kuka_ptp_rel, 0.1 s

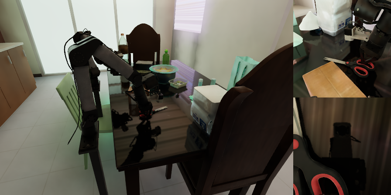R joints 12 90 48 -31 2 6, 306 -245 25, 29 3 -96, 10 -99 0, 27. L joints -54 67 26 30 0 -1, 228 7 191, 58 -79 -20, -80 -59 -1, 51. Camera 124 -916 501, 22 85 -47, 97 -26 0

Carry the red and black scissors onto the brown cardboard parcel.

R: PTP_REL {A1 -0.08, A2 0.02, A3 0.06, A4 -0.06, A5 -0.02, A6 -0.07}
R: GRIP(26.8)
L: GRIP(49.5)
